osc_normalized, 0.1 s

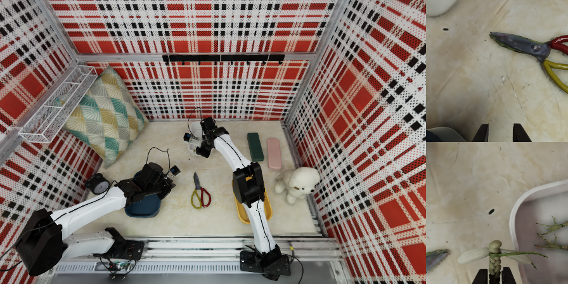R 457 19 107, 18 49 -85, 98 -20 9, 10. L 270 122 97, 49 -37 -79, -73 -67 -13, 18. Camera -72 -103 892, 61 5 -79, 8 -100 0

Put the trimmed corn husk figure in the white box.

[0.132, 0.005, 0.068, 0.104, 0.008, -0.226, 0.79, 0.031, 0.158, 0.022, 0.103, 0.025, -0.147, 0.58]
